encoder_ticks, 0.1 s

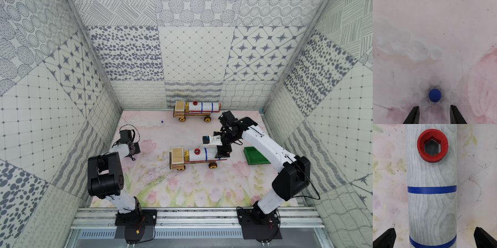R joints 26 95 88 -70 -18 -65, 290 -103 182, 5 37 -93, 100 4 7, 87. L joints 12 95 51 -17 -6 -6, 366 396 31, 43 18 -89, 34 -94 -2, 34. Camera -112 59 894, 63 -1 -78, -1 -100 0
2343,3130,3049,1249,1844,1305,87,2184,3133,2624,1859,1980,1978,34

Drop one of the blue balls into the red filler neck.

2343,3130,3049,1249,1844,1305,87,2188,3130,2625,1885,1990,1971,34
